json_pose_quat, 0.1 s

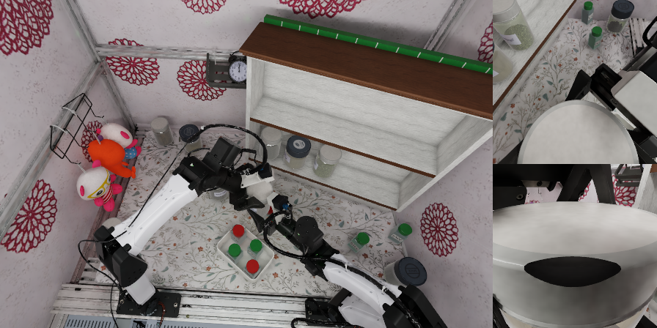R 275 -39 233, 68 73 -7, 74 -68 0, 80. L 280 -33 290, 7 -74 -66, -100 -8 -1, 80. Camera -91 -3 982, 57 2 -82, 5 -100 1
{"right": {"position": [0.275, -0.039, 0.233], "rotation": [0.274, -0.672, -0.294, -0.623], "gripper": 0.080}, "left": {"position": [0.280, -0.033, 0.290], "rotation": [0.275, 0.671, -0.618, 0.303], "gripper": 0.080}}

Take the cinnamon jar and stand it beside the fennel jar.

{"right": {"position": [0.275, -0.040, 0.232], "gripper": 0.066}, "left": {"gripper": 0.093}}
